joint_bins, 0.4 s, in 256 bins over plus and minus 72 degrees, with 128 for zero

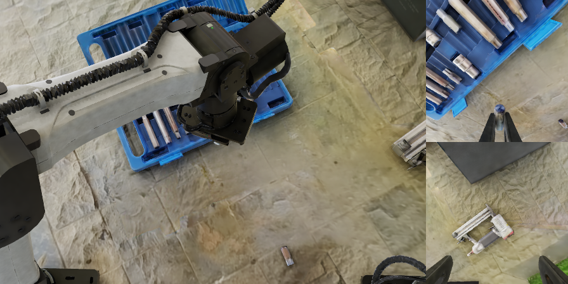R joints -41 90 111 -87 -18 -36, 277 -482 322, 48 -2 -87, -3 -100 1, 94. L joints -50 114 93 -67 0 -31, 245 16 96, 1 -2 -100, -34 -94 1, 10. Camera -1 -2 716, 35 4 -94, 2 -100 -4

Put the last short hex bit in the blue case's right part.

128 128 128 128 128 128 255 139 146 144 131 128 89 0
